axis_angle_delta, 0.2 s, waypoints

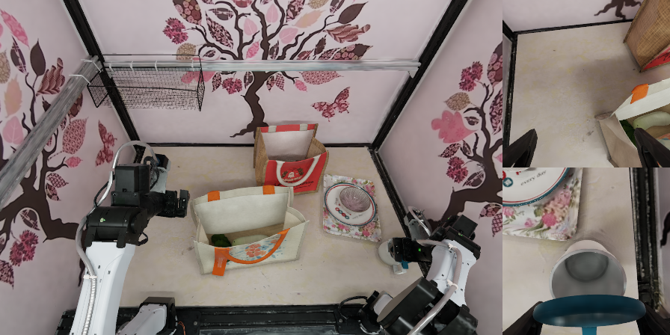R 176 -447 111, 36 -6 -93, -9 -100 3, 86. L 266 277 308, 71 -12 -70, -17 -99 0, 95. Camera -124 68 896, 64 -3 -77, -2 -100 2

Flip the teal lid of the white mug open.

right position: 0.3 0.2 1.9; rotation: -0.12 -0.99 0.12 23.2; gripper: 4.5
left position: -0.1 0.0 0.0; rotation: 0.72 0.67 0.20 0.6; gripper: 9.6
